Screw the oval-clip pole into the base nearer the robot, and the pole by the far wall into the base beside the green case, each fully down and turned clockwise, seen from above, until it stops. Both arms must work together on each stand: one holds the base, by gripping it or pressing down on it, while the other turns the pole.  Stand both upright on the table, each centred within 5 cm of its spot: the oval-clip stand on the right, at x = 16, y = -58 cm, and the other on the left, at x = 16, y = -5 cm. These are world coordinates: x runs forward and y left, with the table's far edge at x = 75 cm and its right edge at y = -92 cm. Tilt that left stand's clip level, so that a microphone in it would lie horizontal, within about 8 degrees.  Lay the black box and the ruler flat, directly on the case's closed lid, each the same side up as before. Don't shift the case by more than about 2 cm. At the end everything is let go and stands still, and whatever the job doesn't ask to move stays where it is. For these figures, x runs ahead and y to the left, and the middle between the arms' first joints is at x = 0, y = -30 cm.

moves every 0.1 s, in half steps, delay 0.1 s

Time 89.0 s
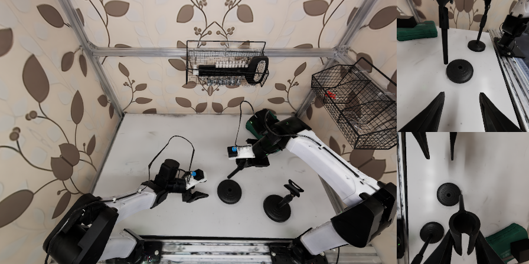C550 R548653335474596510478484596033 L516678313588546514517497402064

R572498465516398445490 L588466556517410469500
R564498466510410450490 L552486581514424472500
R548498471502440463490 L526496596512442473500
R533500474498464474490 L530488583515460473500
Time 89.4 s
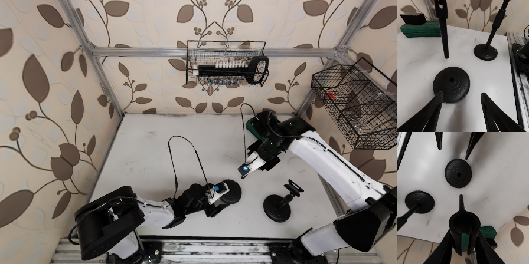C550 R555653332490599512435484574033 L528686315580545539544499410066

R524500479495484484490 L533476566517472472500
R518500481494492489490 L533472553517480472500
R515500481494498489490 L522460541515484476500
R514500482494500492490 L513454530513486477500
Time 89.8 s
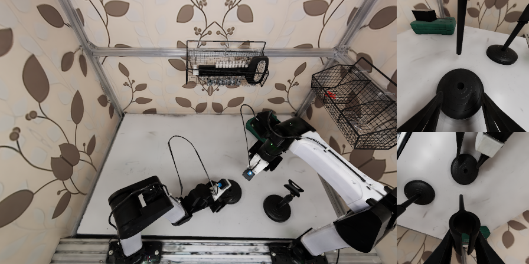C550 R556653332492599512429486569033 L532691320580542544548499412066

R512500483494500492490 L507450525511486479500
R509498488496500495490 L504454522511486481500
R504498492 L501460522509486483500
L501464522509486486500
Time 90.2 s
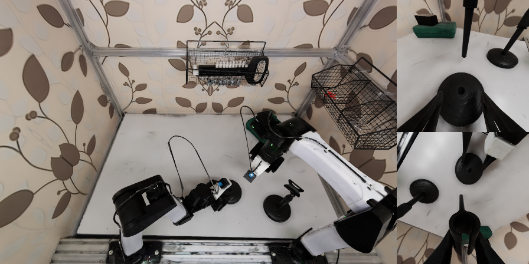C550 R558652330496599510428490569033 L533688321580538546549500413066

L501468517507490487500
L501478512506494491500
L501484504502496493500
L501492502
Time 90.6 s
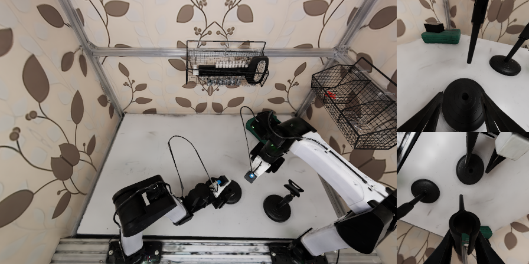C550 R558652330496599510428490569033 L533684323580532550553499415066

hold
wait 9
L502512496
L504522495501502502500
L504538492
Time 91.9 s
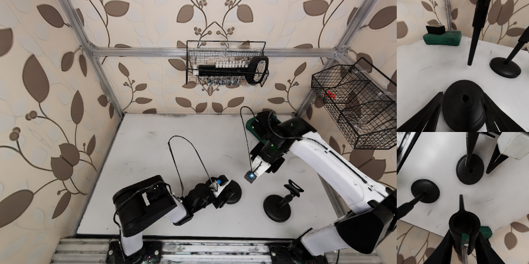C550 R558652330496599510428490569033 L534685323580532550553499415066

L504550492501504502500
R486502491501494502490 L501546494
R469502483502488503490 L498534497
R448504469504478505490 L498526497504500495500
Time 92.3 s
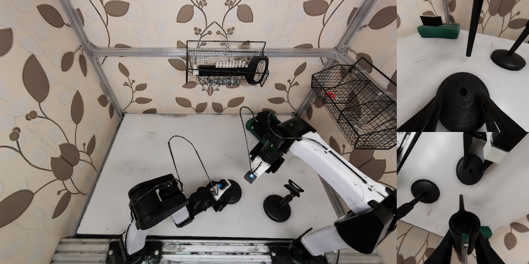C550 R556652329495599511426489567033 L534694322580535549553499415066

R437508460505472506490 L496526498504500495500
R432510457505468506490 L494532495
R429512456506468508490 L490540493
R438510465506472508490 L490540493498500507500
